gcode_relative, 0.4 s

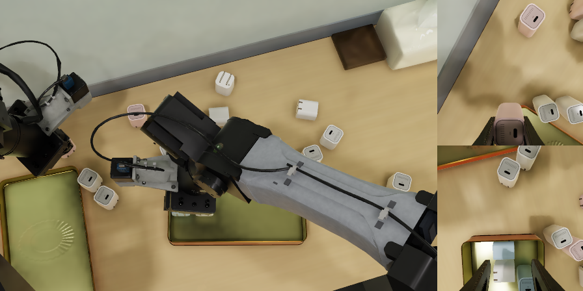R 308 53 86, 13 35 -93, 96 -29 3, 47. L 434 212 84, 18 -29 -94, -86 -51 0, 29. Camera 111 41 838, 31 -9 -95, -28 -96 0

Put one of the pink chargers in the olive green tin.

T1 G91 G1 X79.3 Y-54.2 Z2.6 A6.3 B-1.8 C-9.5 S48.3
T2 G91 G1 X-60.8 Y-53.9 Z10.0 A-0.6 B-0.2 C14.7 S18.8
